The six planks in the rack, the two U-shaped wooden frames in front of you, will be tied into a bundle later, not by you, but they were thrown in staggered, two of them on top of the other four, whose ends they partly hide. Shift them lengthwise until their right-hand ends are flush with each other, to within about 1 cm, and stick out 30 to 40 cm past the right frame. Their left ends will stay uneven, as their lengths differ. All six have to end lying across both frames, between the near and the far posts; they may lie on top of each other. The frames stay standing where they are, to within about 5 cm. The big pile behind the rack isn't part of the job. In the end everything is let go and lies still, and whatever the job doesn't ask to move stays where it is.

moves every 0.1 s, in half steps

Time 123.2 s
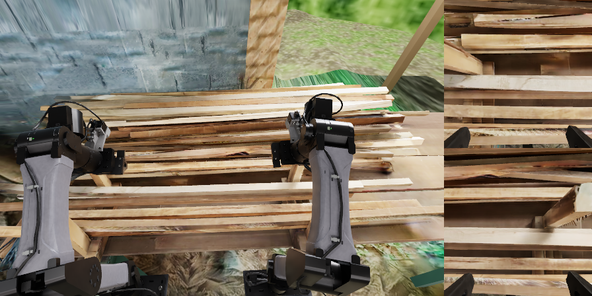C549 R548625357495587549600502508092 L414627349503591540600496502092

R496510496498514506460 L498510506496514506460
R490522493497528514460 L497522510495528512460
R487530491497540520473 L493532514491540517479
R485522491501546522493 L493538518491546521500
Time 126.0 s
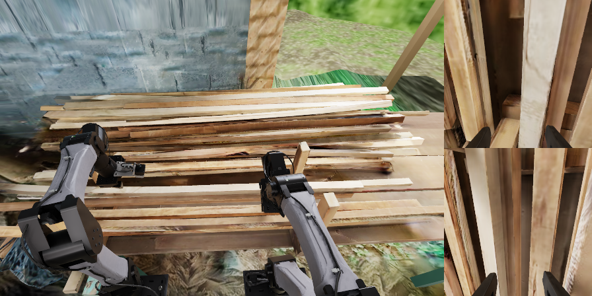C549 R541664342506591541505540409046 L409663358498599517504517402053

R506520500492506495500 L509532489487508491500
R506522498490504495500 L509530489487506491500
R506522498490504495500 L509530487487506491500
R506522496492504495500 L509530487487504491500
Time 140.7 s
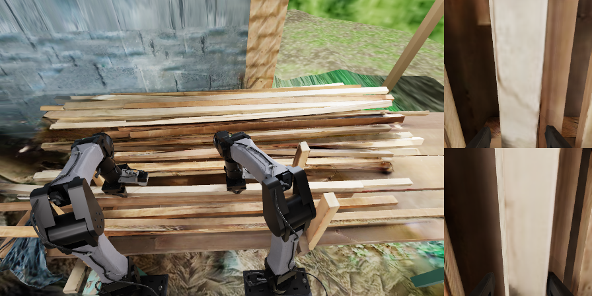C549 R516677361514599507505507400051 L410676356506600500499500400053

R502520492490500499500 L500528500490500497500
R502520492490500499500 L500526500490500497500
R502514492490500499500 L500520500492500498500
R502510492492500498500 L500516502494500498500
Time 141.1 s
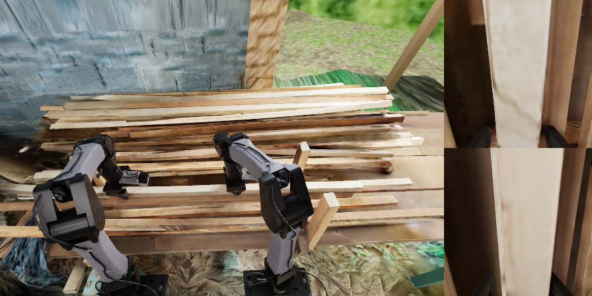C549 R516679361515599505505504400051 L410678355507600496499496400053

R502504492 L500510502
R502504492 L500510502
R502504492 L500510502
R502504492 L500510502
R502504492 L500510502
R502504492 L500508502
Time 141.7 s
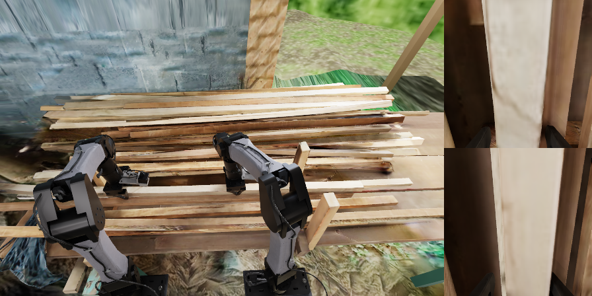C549 R516679361515599504505503400051 L410678355507600496499496400053

R502504492 L500506502
R502504492 L500506502
R502504494 L500506502
R502504494 L500506502
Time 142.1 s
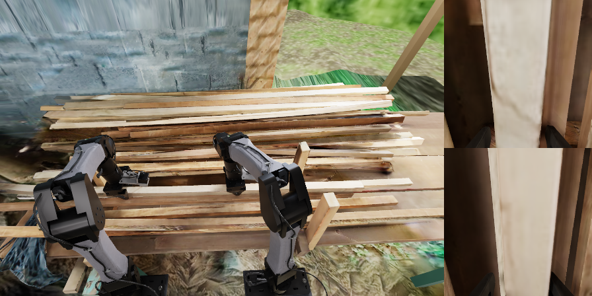C549 R516679360515599503505502400051 L410678355507600495499495400053

R502504496 L498506502
L498506504
L498506504
L498506504
L498506504
L498506504
L498506504
L498504504
L498506504
R500502498500500500492 L498504504500500500492
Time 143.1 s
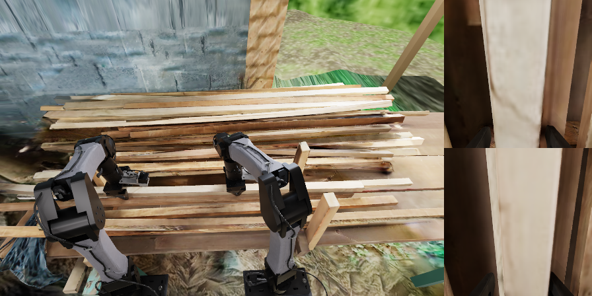C549 R516679360515599502505501400049 L410679355508600494499494400051

R500502498500500500492 L498504504500500500492
R500502502502500500484 L498504506502502500484
R500502504502500500484 L499504512504502502484
R500502508504500500484 L499504512504502502484
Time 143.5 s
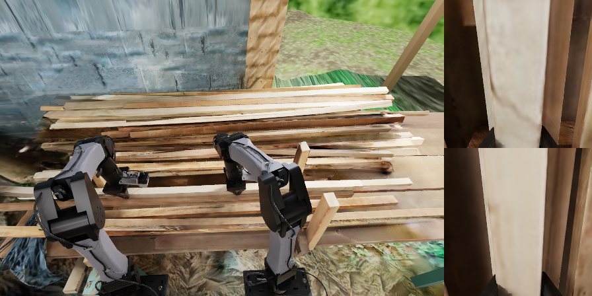C549 R516679359515599500505500400036 L410678354508599492500492400036

R500502508504500500484 L499506514506502502484
R500502508504500500492 L497506512506502502492
R500502508504500500492 L497506512506502502492
R500502508504500500492 L499506514504502502492
